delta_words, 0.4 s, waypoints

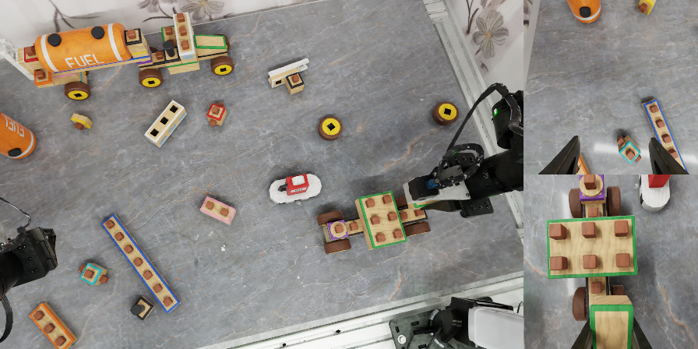R 291 644 135, -45 89 -8, -17 0 99, 31. L -373 603 53, -16 87 47, 95 0 32, 65. Camera 759, 0 96 27, 100 0 0

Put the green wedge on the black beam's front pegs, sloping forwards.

R left 4 down 5 near 20 ccw 2 tipleft 3 close 31 L right 0 tipaway 0 open 1
